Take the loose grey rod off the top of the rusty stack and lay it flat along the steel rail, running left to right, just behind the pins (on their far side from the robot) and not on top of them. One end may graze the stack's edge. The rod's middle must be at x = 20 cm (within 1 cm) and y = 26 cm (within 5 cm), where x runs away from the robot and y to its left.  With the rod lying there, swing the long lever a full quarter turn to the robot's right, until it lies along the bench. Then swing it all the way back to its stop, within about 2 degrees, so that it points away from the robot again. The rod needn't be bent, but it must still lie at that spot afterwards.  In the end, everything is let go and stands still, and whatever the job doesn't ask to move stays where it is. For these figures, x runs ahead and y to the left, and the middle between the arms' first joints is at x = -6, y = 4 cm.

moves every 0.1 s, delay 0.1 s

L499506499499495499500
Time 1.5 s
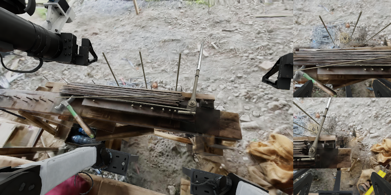C564 R576564288507590544598501481095 L442560317508586551598502482094

L499511499497491498500
L497520498495483496500
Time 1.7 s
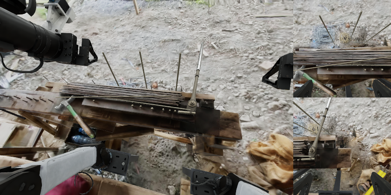C564 R576564288507590544598501481095 L441561317508586550599501483094

L498523497495478495500
L497526497495474494489
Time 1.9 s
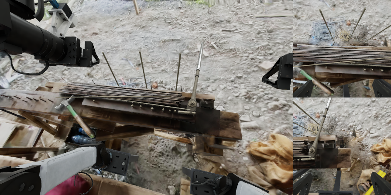C564 R576564288507590544598501481095 L441564317506588548599500488094

L496524497496471494489
L495522497497470494485
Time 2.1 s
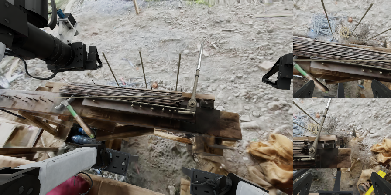C564 R576564288507590544598501481095 L442569316504590543600497498090

L495522497497469494491
L494523497496469494486
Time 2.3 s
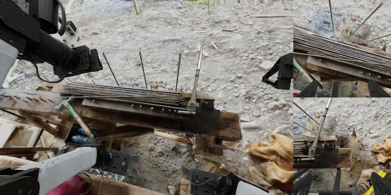C564 R576564288507590544598501481095 L441574315501591540599494511080

L494524497496469494490
L495525498495469494485
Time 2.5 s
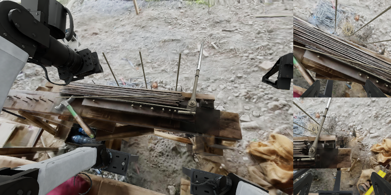C564 R576564288507590544598501481095 L441579315497593537595492528070

L496527498494469495489
L496529498494470495485
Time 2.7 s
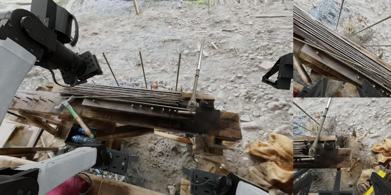C564 R576564288507590544598501481095 L440583314495594534590490542060

L496530498493470495490
L496530497493470495488
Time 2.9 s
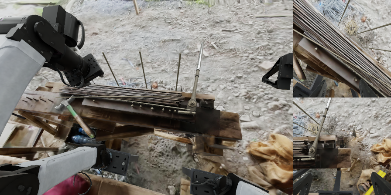C564 R576564288507590544598501481095 L440588314494595529584489554050

L496530497493469495492
L497531496493469495491
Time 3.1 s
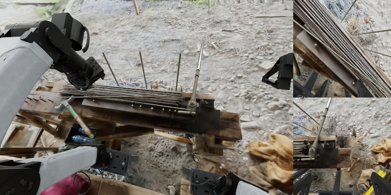C564 R576564288507590544598501481095 L440592314493597525575489565043

L497531496492470495495
L497530496492470495500
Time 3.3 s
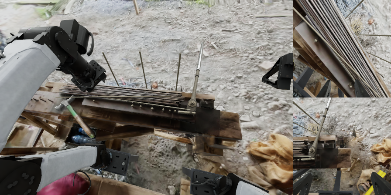C564 R576564288507590544598501481095 L440597314492598520565489575038

L497530496492470495500
L498531494492470494500
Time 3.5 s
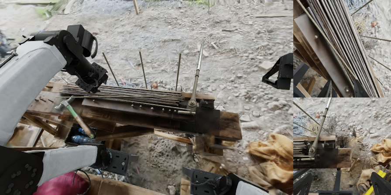C564 R576564288507590544598501481095 L440602314492598516555491583037

L498530494492470494500
L498522494493477495500
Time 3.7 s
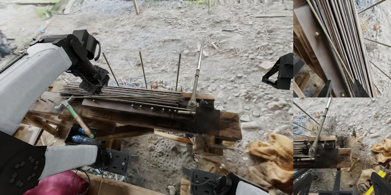C564 R576564288507590544598501481095 L439606314493599512543492590037

L499519494493479495500
L499517493494481496500
